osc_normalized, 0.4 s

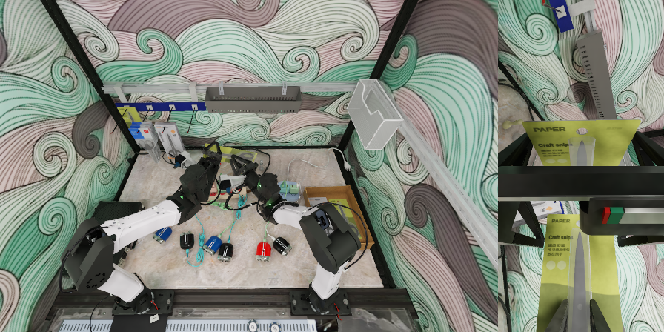R 418 -4 288, 73 64 21, -2 -29 96, 20. L 429 70 312, 99 -11 -2, -2 -29 96, 95. Camera -108 -69 883, 64 1 -77, 0 -100 -1

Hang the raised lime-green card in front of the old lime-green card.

[-0.007, 0.000, 0.003, 0.008, -0.006, -0.010, 0.71, 0.009, 0.011, -0.005, 0.004, 0.004, 0.001, -1.00]
